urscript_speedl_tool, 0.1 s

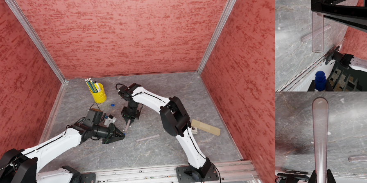R -67 740 345, -23 92 -33, 96 14 -26, 14. L -94 701 249, 84 55 -1, 53 -81 23, 14. Camera 816, -1 79 62, 100 2 0

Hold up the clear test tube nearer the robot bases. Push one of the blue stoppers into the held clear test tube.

speedl(in_tool([0.000, 0.000, 0.000, 0.00, 0.00, 0.00]), a=5) # right
rq_move(255) # right
speedl(in_tool([0.020, 0.001, 0.010, -0.04, -0.02, -0.02]), a=5) # left
rq_move(255) # left
